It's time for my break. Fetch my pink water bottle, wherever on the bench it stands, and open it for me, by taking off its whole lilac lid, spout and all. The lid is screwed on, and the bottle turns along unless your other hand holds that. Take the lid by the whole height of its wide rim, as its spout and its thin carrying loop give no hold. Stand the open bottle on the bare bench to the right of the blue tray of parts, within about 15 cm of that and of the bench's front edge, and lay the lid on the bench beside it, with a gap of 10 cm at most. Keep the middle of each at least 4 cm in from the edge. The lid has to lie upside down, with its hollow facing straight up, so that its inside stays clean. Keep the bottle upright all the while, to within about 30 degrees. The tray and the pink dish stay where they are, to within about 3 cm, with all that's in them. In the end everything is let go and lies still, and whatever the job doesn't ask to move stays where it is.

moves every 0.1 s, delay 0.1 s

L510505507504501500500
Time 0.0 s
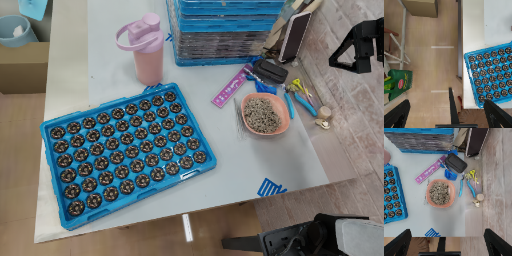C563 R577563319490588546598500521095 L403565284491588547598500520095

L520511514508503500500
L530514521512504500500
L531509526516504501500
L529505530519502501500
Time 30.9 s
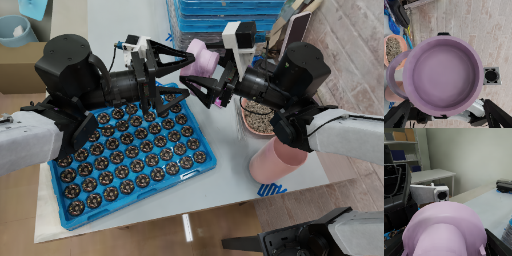C563 R508582328407503537538502593088 L509581319595501530501400502094

R495494487
R496495489
R498498495
R499499496
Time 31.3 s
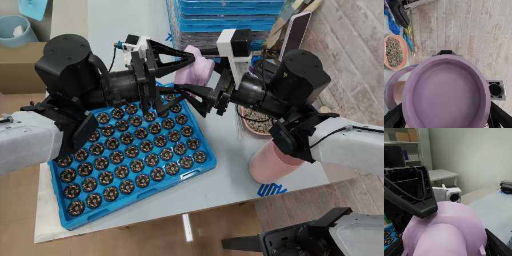C563 R505581323407502537537501593088 L509581319595501530501400502094

R498499495
R498499494
R497499493
R498499495
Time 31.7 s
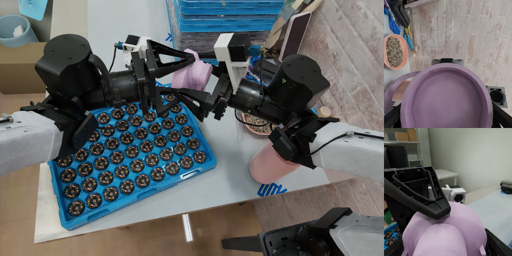C563 R504581321407502537537501593088 L509581318595501530501400502094

R498499494
R499499496
hold
R501499502
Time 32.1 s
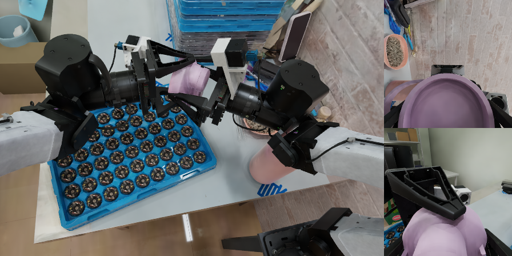C563 R503581318407502537537501593088 L509581318595501530501400502094

R502499502
R502499502
R502499502
R501499502
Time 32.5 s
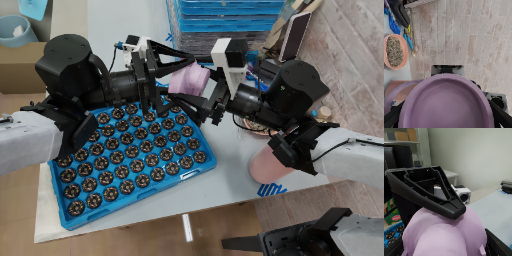C563 R503581318408502538538501593088 L509581318595501530501400502094

hold
hold
L500500500501500500476
L500500500501500500476
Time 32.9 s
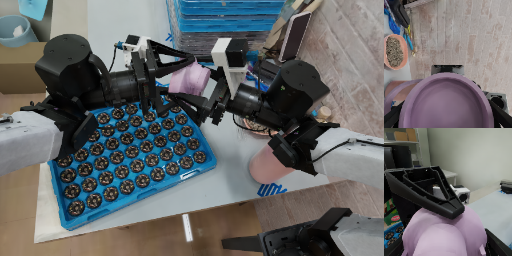C563 R503580318408502538538500592088 L509581318595501530501400502091

R500502501 L500500500501500500483
R500502501 L500500500501500500483
R500502501 L500500500501500500483
R500502501
hold
R500502501500500500514
R500502501500500500508
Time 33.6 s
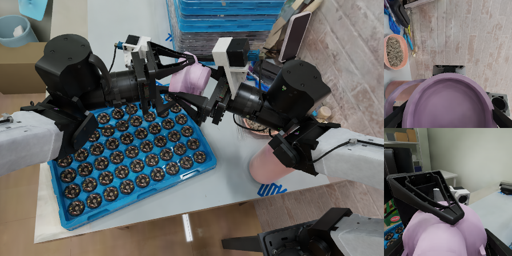C563 R503580318408502538538500592088 L509581318595501530501400502088

R500502501500500500507
hold
L500503500
L500503500
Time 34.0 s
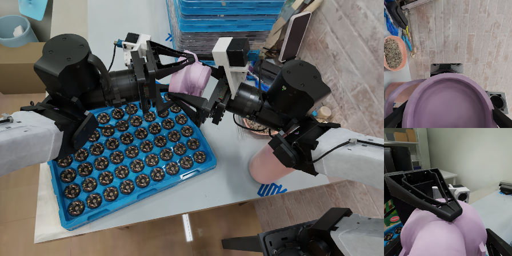C563 R503580319408502539539500592094 L509580318595500530501400499088

L500503500
L500503500
R510498494 L500503500
R520498490 L500503500
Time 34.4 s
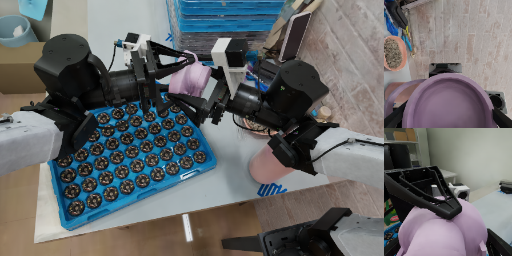C563 R503581319408503539539500592094 L509580318595500530501400499088

R533496485500500500500 L502505499500501503490
R540491483 L505508499503503505490
R535492484500499500500 L506508499504503506490
R535497488496501495500 L508509498508505509490
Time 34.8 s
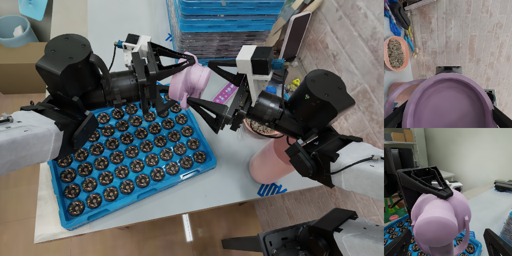C563 R514579316409501542542500591094 L509582319595502530503400499088

R536501491492502492500 L510512497511506512490
R537502493491504490500 L512515496511507513490
R537501495490505488500 L513518494512508514490
R537500497489506486500 L514520493513509515490
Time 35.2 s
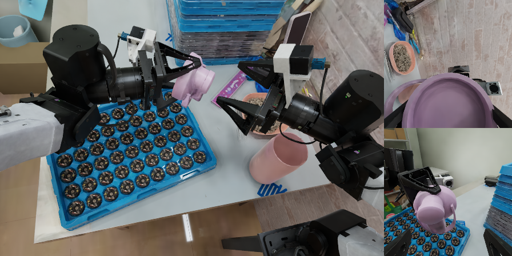C563 R528577315413508549549502587094 L511583319596509527514402486088

R533500498490506487500 L512520494511508514490
R534501496489506487500 L512520493512508515490
R536504495487506486500 L512521493512508515490
R533502495489506488500 L510519495511507514490
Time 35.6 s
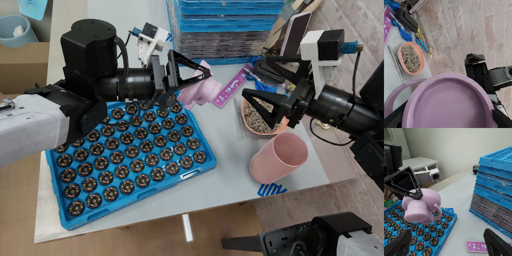C563 R539575318420521557558502581094 L514586318596518523524406474088

R534499492489505488500 L510520496512507515490
R534500491489505488500 L510521497512507516490
R532499492490505489500 L509520497511506514490
R532498491490504489500 L509521496512506515490
